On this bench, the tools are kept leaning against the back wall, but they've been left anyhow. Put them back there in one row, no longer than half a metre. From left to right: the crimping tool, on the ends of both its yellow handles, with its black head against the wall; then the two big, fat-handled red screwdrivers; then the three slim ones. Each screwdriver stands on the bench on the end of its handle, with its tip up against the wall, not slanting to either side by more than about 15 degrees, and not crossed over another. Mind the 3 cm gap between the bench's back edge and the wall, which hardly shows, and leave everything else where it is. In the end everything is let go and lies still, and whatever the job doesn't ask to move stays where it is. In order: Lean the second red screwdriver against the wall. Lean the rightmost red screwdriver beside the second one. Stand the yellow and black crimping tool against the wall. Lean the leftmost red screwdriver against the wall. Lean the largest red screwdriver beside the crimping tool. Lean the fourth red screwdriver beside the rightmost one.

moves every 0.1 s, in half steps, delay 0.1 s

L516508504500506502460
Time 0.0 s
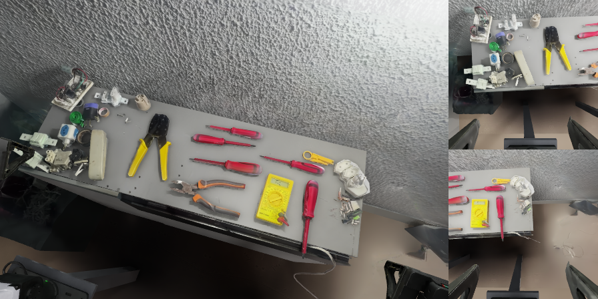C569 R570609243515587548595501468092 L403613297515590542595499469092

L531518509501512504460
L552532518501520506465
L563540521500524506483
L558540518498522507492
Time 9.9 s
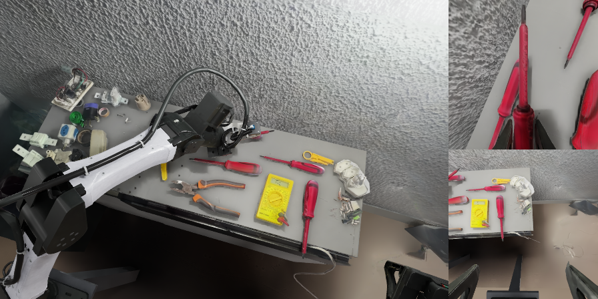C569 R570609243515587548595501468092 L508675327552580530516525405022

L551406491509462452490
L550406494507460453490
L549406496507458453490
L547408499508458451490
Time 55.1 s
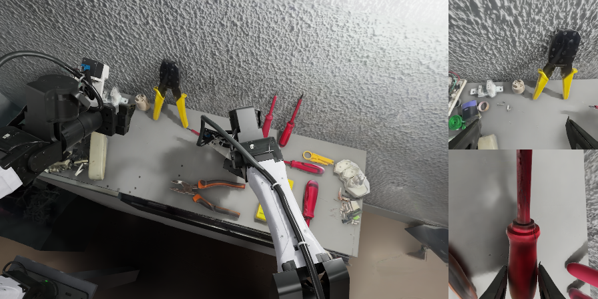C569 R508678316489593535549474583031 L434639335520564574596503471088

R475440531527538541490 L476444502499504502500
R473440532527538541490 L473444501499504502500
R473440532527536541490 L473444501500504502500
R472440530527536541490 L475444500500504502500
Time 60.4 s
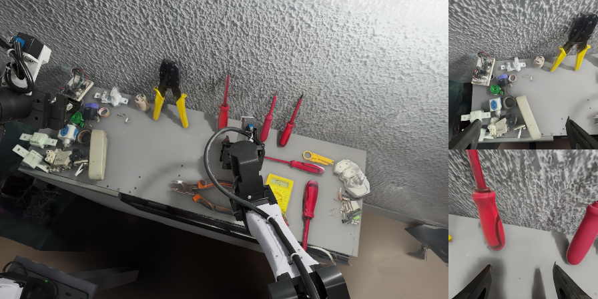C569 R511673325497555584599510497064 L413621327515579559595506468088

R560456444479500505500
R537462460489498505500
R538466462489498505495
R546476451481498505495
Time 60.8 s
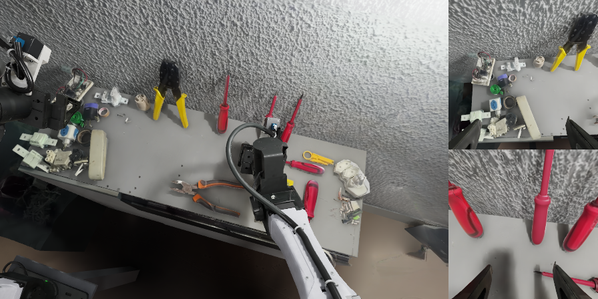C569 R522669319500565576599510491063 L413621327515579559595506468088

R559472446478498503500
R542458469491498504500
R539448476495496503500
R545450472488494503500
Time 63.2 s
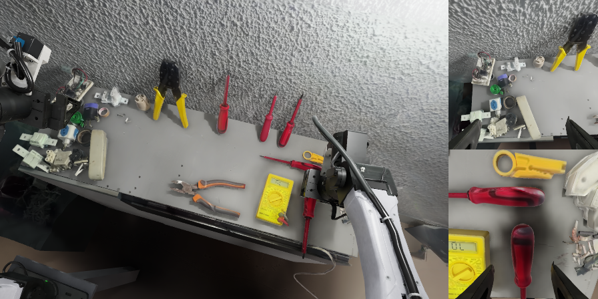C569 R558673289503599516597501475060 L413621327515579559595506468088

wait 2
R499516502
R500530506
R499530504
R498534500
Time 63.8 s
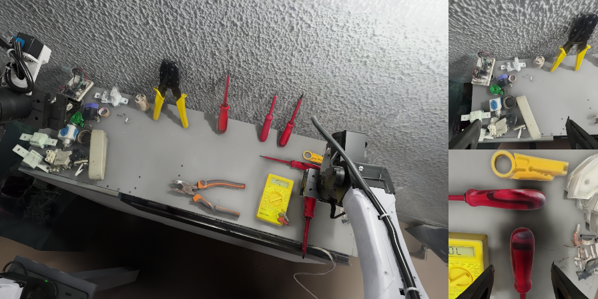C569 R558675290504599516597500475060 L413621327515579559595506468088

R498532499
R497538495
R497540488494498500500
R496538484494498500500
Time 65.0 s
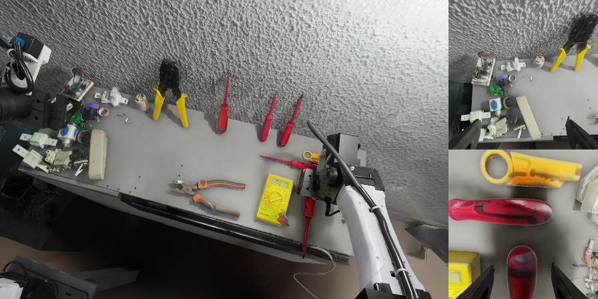C569 R559682292504599517597500475060 L413621327515579559595506468088

R494520485
R495514489
R497506495498498500460
R497504497500498500460
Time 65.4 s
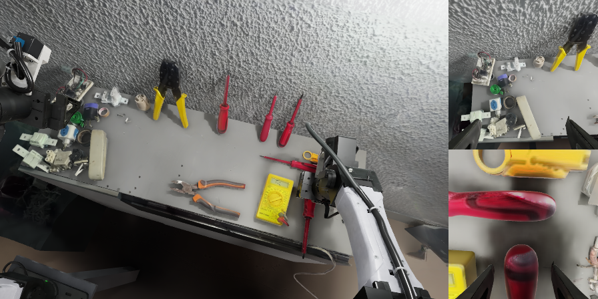C569 R558684291504599515597500475049 L413621327515579559595506468088

R498502499500498500462
R498502499500498500467
R498502499500498500467
R500502498500498500467
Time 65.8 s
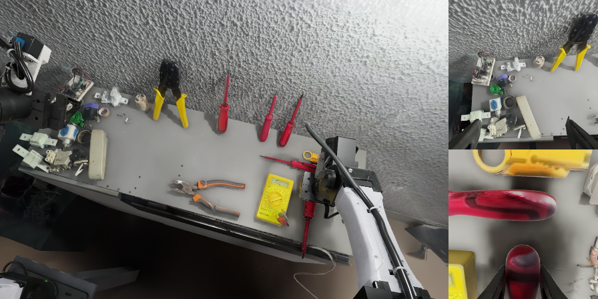C569 R558684291504599515597500475034 L413621327515579559595506468088

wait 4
R498484499 L514504490505510497466
R500466498 L526506481513518493466
R496436499497502505490 L539514466520530489485
R493406504499504511490 L548518453522536488500
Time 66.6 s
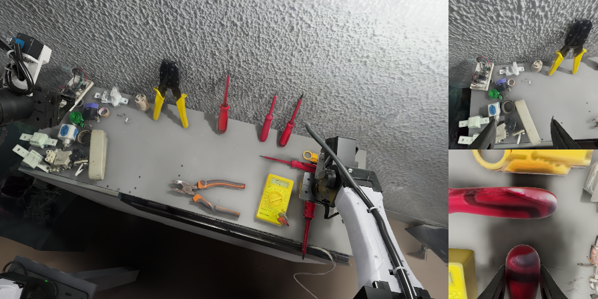C569 R558684289503599511597500476034 L415621327519575563594506466055

R494408526510506508490 L539516459515530492500
R483412529509512518490 L545520458512532491500
R468412514501520531490 L553524458518538489500
R451410517500526541490 L561528448522542488500
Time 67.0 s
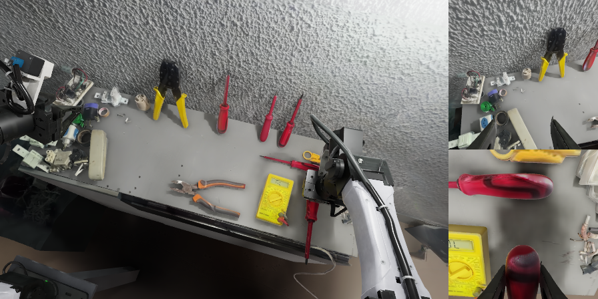C569 R556674287498600505597503474034 L419622323532565569589505454055

R436422518497530546490 L564526443524546488500
R421434516493530547490 L564526443521546486500
R412440518491530548490 L564530443521546486500
R432452517497524536490 L550528454513536493500
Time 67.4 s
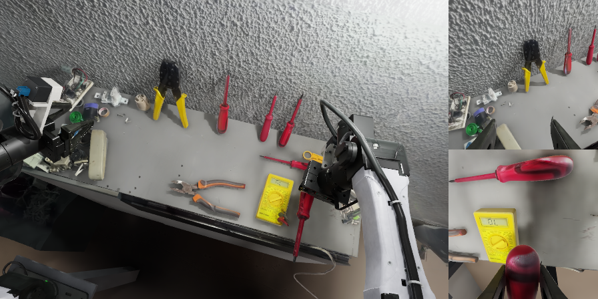C569 R548664287479598500590520461034 L427623317549550571579508439055

R420454520497522536490 L548528453511534493500
R411452516493522539490 L548522455516536492500
R419454514494520534490 L545524456515532492500
R413454516492520535490 L546526453513532493500
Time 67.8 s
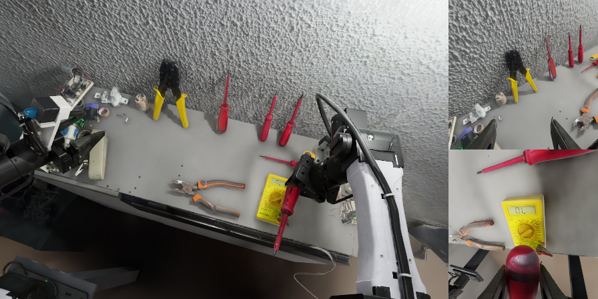C569 R538660288464593498582531452034 L433624313562539568570512429055

R407452515491522537490 L548526453515534492500
R413456516492520535490 L542526454513532493500
R407454515489522538490 L542528454513532493500
R403450516487522538490 L546526451516534492500
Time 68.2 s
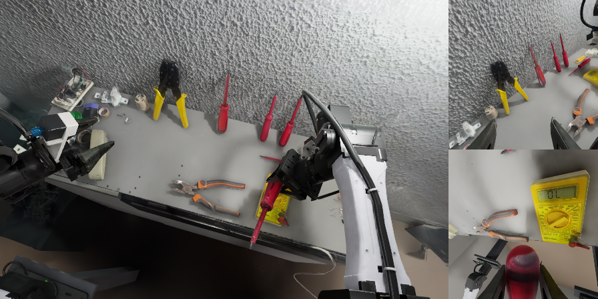C569 R527658289451587496573539444034 L439625309573529562560516422055

R411452516488520536490 L542528454513532493500
R407450515487520538490 L542532452513532493500
R403448516485522541490 L544532454513534493500
R409448517487520538490 L540540455509532496500
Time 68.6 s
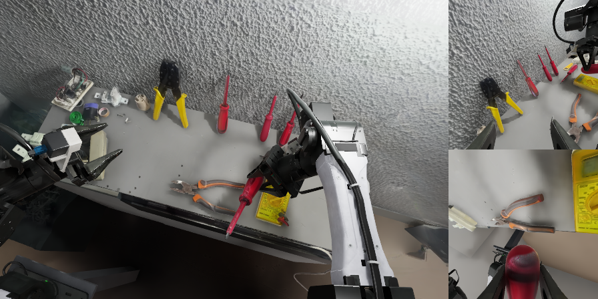C569 R514655291438579495562544435034 L444624305582516555551524417055

R405446518485520539490 L540542455509532496500
R404444520484520541490 L542538454511534493500
R410446519483518539490 L539538457507532496500
R408442519481518540490 L538540455507532496500
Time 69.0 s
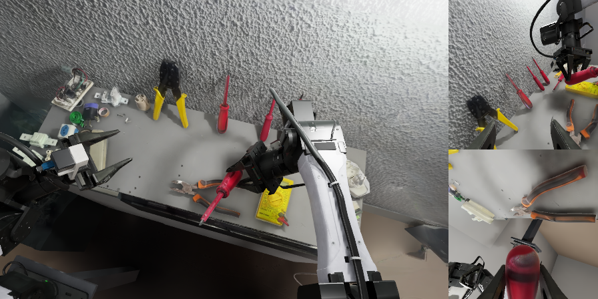C569 R502652293427568495549548427034 L450626301590506544540532414055

R406440519480518542490 L538534455511532493500
R412440518481516540490 L537538458507530496500
R419444508476514537490 L533542461503528497500
R432452501473510533490 L530534462503526497500
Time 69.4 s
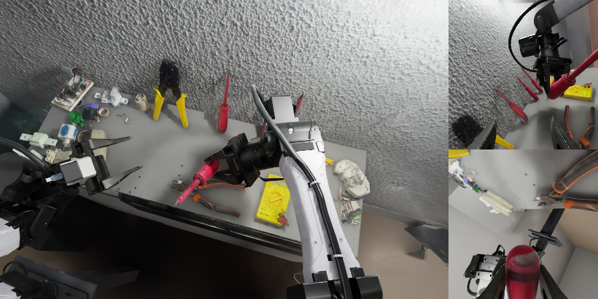C569 R489648298417556499536552422034 L455627298595497531530541414055

R442458498474508529490 L524534465500524498500
R450460498480508526490 L521532468498522499500
R458468496481506523490 L519530470496518499500
R470468489482504517490 L514528474492514502500
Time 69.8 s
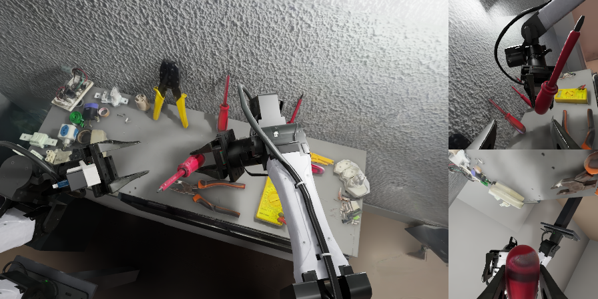C569 R481646300412547500527550417034 L459628296597492522523547414055

R474456488487502516490 L515524476494512501500
R473454492492500517490 L515520478496512499500
R471452493494500518490 L518520481496512499500
R469452491494500518490 L518518483494512500500
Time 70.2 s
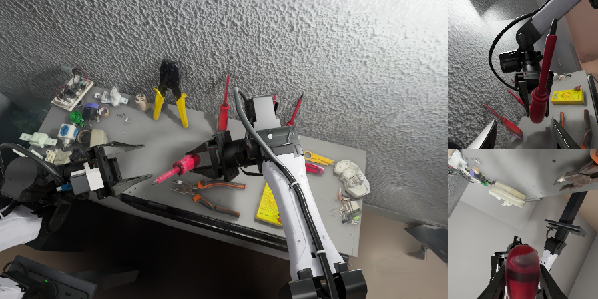C569 R479646300410544500523546414034 L460629294598491517519548414055

R470454489492500517490 L518514483496512499500
R476448485493500514490 L517508485498510499500
R482446486497498513490 L514506488498506500500
R486446485499498513490 L510504489
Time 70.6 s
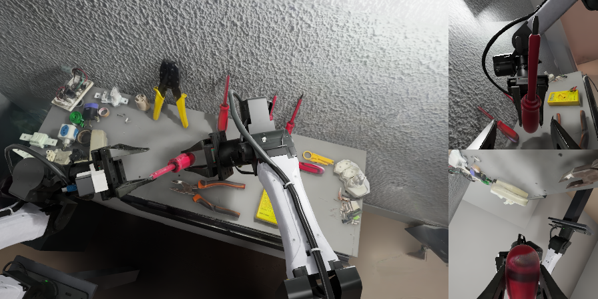C569 R476647301409541500520543412034 L462631293599491513516548414055

R488442486501496512490 L508502490
R488442486503496512490 L506502492
R488440486503496512490 L506502492
R489442490506496509490 L504502493
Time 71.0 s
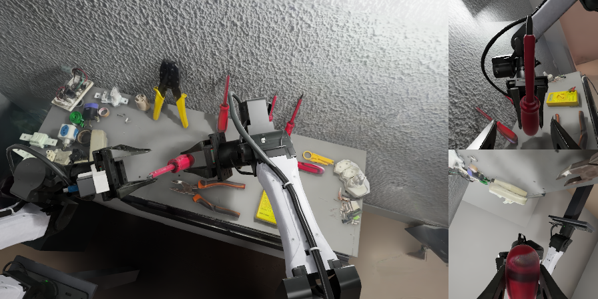C569 R475647300408540499519541411034 L463631293599491512515548413055

R492448494508498506490 L503500495
R495462497507498504490
R500480502
R501496504
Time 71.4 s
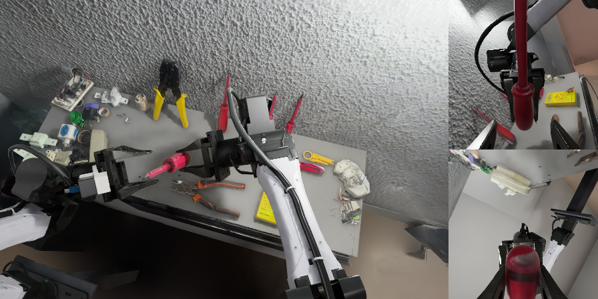C569 R474640299407536499519544412034 L463631292599491512514547413055

R502506501
R502510501
R502510501
R502508501
R502508501
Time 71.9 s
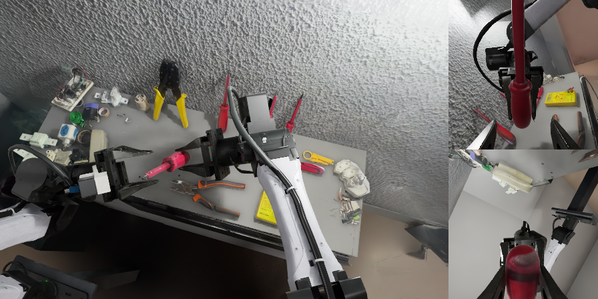C569 R474639299407536499519545413034 L463631292599491512514547413055

R503508503
R501508504
R501508504
R501508504
R501508504
R501508504
R500508502
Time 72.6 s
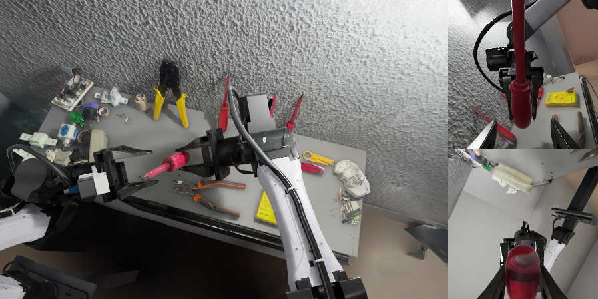C569 R474639299407536499519545413034 L463631292599491512514548413055

R500510502
R500510502
R500508502
R500508500 L516498504498502499500
R500508500 L533494508497502497500
R500508500 L530494511
R500508500 L530496519
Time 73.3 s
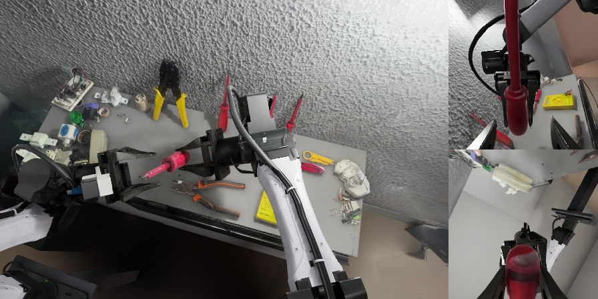C569 R474639299407536499519545413034 L466630291599491509512547413055

R500506500 L528496522
R500504500 L532496521
L526498520
L521500519
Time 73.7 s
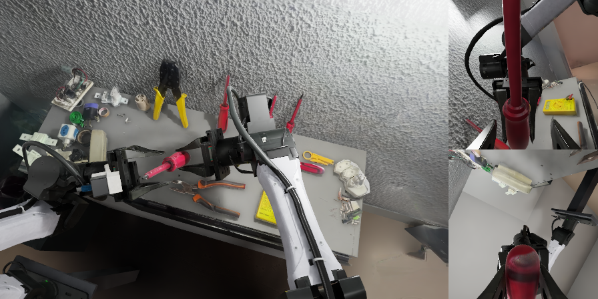C569 R474640299407537499519545413034 L470629291599490508512546412055

L519500520
L521500519
L521500519
L519500518
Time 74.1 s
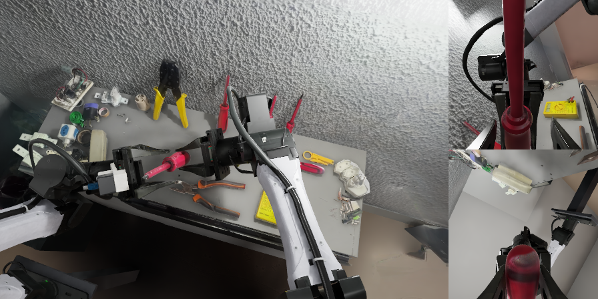C569 R474640299407537499519545413034 L473628292599490508512545412055

L513502517
L508504516
L506506517
L506506517
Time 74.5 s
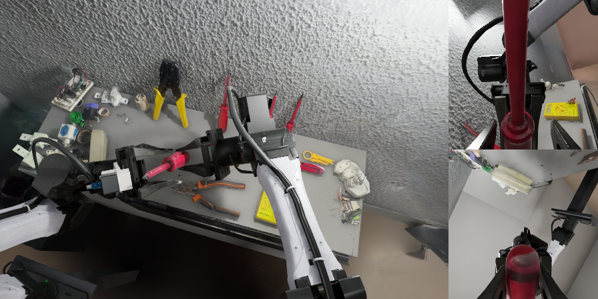C569 R474640299407537499519545413034 L474628292599490509513545412055

L506504515
L505502511
L504500507502498500460
L501500504500500500460
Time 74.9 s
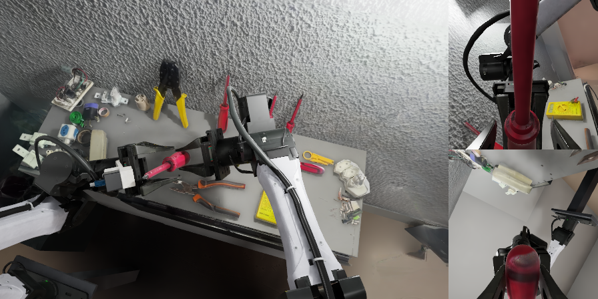C569 R474640299407537499519545413034 L475629294599490510514545412044

L500500502500500500466
L500500500500500500471
L500500500500500500471
L500500500500500500471
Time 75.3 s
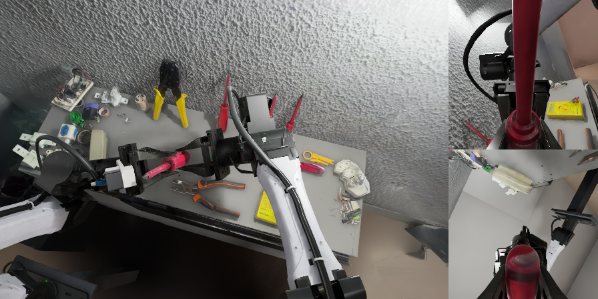C569 R474640299407537499519545413034 L475629294599490510514546412030

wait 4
R500500500498502500534
R500500500500502500534
R500498498498502500527
R500490500
R500488500
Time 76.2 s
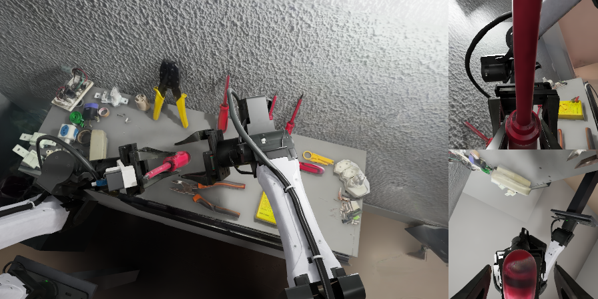C569 R474642299407536499519544412066 L475629294599490510514546412030

R500488500
R518482499
R535478499
R554474501513494495500
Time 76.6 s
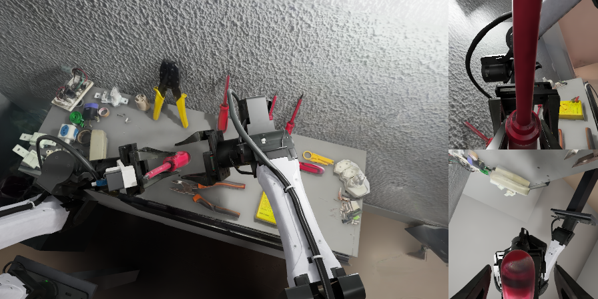C569 R475642298407537498518540410066 L475629294599490510514546412030

R571468511529490493500
R567492514547482488500 L501506514494490500490
R560526508553476481500 L503514528488482501490
R551544499555472474500 L507524546480470503490
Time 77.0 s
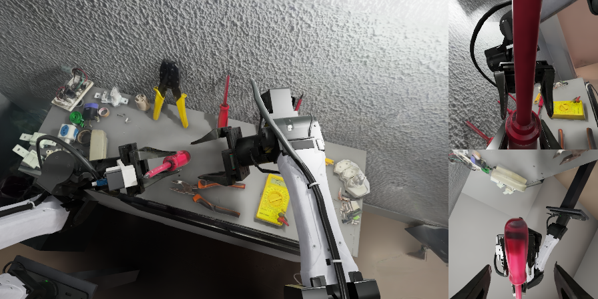C569 R485636297409540497523545413066 L475629295599490512516545412030

R551546498557470471500 L508534558474464504490
R555544497556468469500 L508534566472458505490
R559544496554466470500 L505532571472456503490
R561544495552466468470 L504530573472454503490
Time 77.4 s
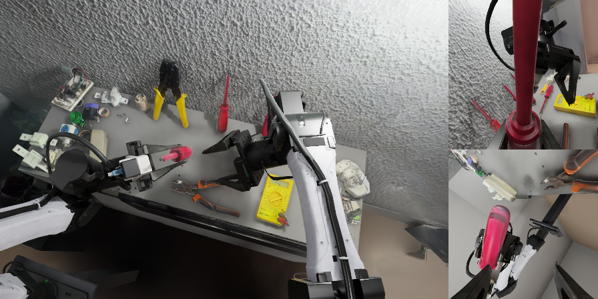C569 R492641295415552495540558429066 L477635302596497529529535411030

R561542495550464469470 L504532575472452503490
R562540491546464468485 L502526565476458502490
R563540486543462466500 L500520558479462499490
R563534486543462466500 L498518550481466499490
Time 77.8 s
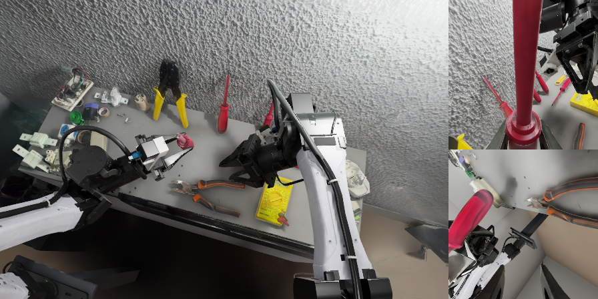C569 R501647294424564495558565450037 L479640311587506549546525415030

R565522486543460466500 L499520546481470499490
R567512489543460466500 L501520543482472501490
R568508491543458466500 L501518543484472500490
R568510493541456465500 L502518543483472498490
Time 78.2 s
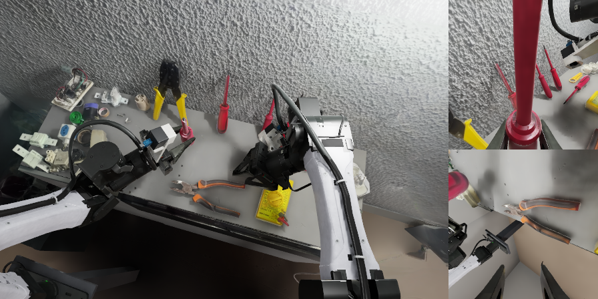C569 R509653292435575494573562472036 L479644318579513560558518421030

R569510497539456466500 L502518543483472498490
R570508499537454466500 L502520541483472498490
R570506501534454465500 L502520541484472500490
R571502505532452465500 L501520539484472500490
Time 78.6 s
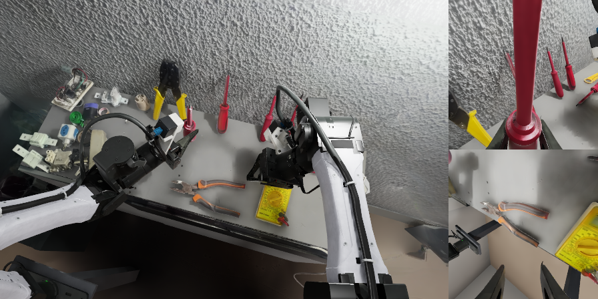C569 R518656292447585495585553496036 L480647324570520569568513428030

R572498509532452465500 L501518539483472498490
R574496516532452465500 L501518539485472498490
R574502516531452466500 L501518539485470498490
R573502521528450464500 L501520539485470498490
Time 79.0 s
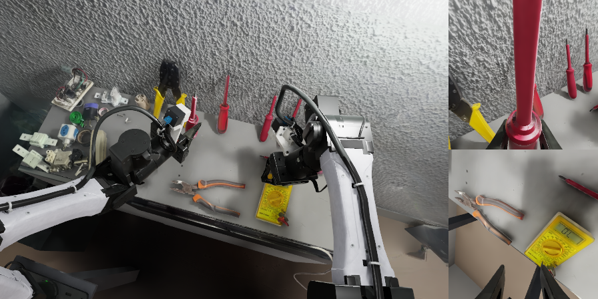C569 R527657293461592498590539521036 L480651329559528576577509436030

R571506519524450463500 L501520539485472498490
R570506526524450463500 L500520539485472498490
R570516524518450465500 L499520537485472498490
R567522530515450463500 L501520535485470498490
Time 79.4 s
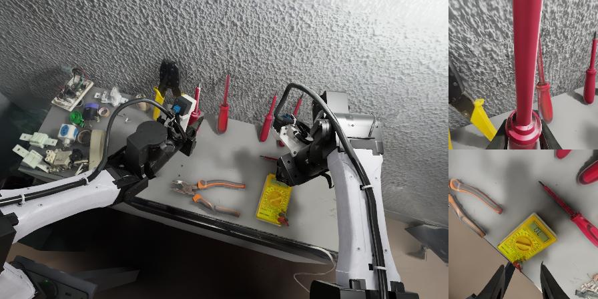C569 R535657296475597503587521545036 L481655335548536580584506447030

R566526531514448464500 L502520534485470498490
R561532530511448462500 L502520534486470495490
R559530531509448463500 L502520534486470495490
R553532530505448464500 L500522533487470497490
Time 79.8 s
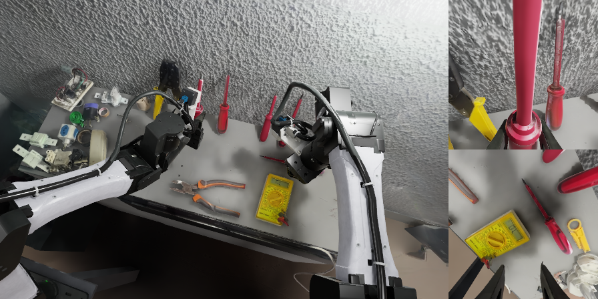C569 R543659300489599507575504566036 L482659340536544582591504458030

R549536529503448462500 L502522532487470497490
R540542529499448463500 L504528532493478496490
R533542525497450464500 L504534532497486495490
R523536519495460472500 L501532520499492496490
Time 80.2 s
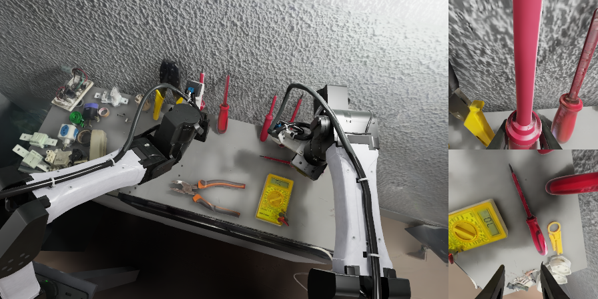C569 R549662304503600509558491581036 L482662345526550583595502469030

R510536514494462475500 L499528519499494496490
R505538513492466475500 L499518519501496496490
R503540514492468475500 L501516520501496496490
R504538507491474480500 L499514519
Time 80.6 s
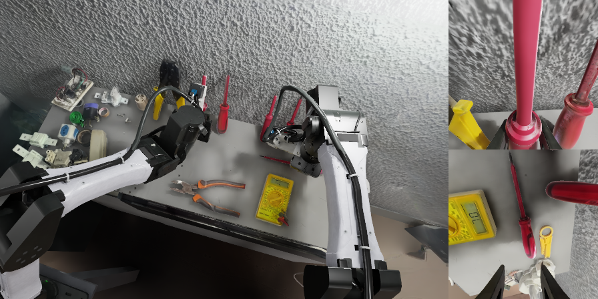C569 R550666307511599510543486589036 L484667346525550583595502470030

R506534507492478484500 L496512517
R507532504492482485500 L496510516
R505538503490484486500 L496510517
R502544501488486486500 L496510517
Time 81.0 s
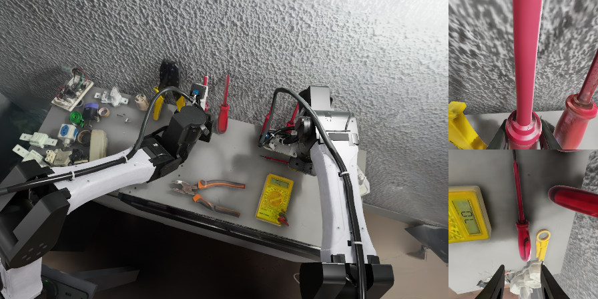C569 R550668308515598511534485593036 L484668347525550583595502470030

R500544500489486488500 L494512518
R502536500491490490500 L492508517
R504524499494492491500 L491506515
R503524497492494492500 L493508514
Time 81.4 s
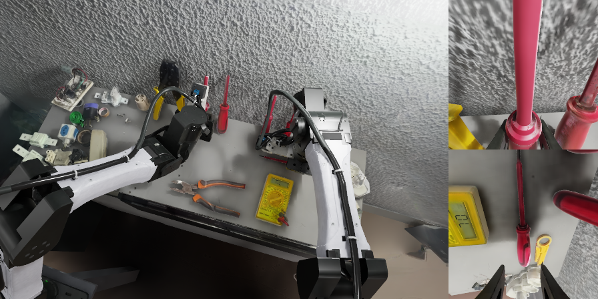C569 R550671309518598509530486594036 L484669347525550583595502470030

R503522497494494493500 L493508512
R503522497494494493500 L493506512
R501518498495494495500 L492508510
R501512498495496497500 L495508505
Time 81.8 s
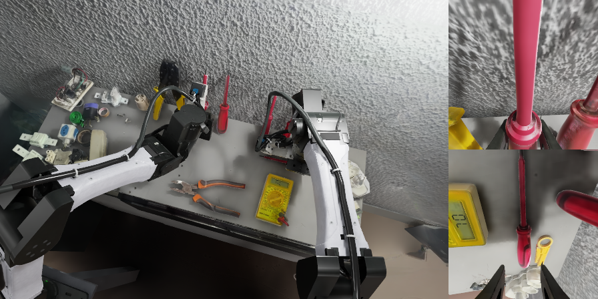C569 R550672309519598508528486595036 L484669348525549583596501471030

R501510498 L499508502
L500508498
R500492500 L500508498
R500492500 L500506498
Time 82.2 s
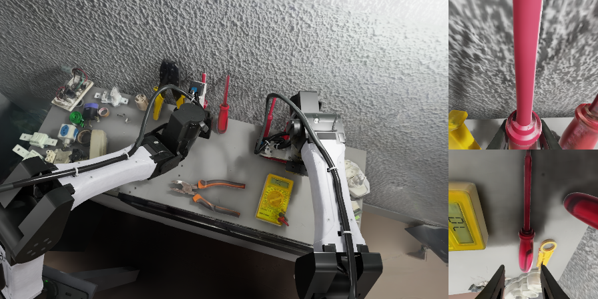C569 R550674308520598507526488596036 L484669349525549584596500471030

R500492502 L500506498
R499492502 L500506498
R499492504 L500506498
R499492504 L500506498
R499494504 L500506498
L500506498
L500506498
L500506498
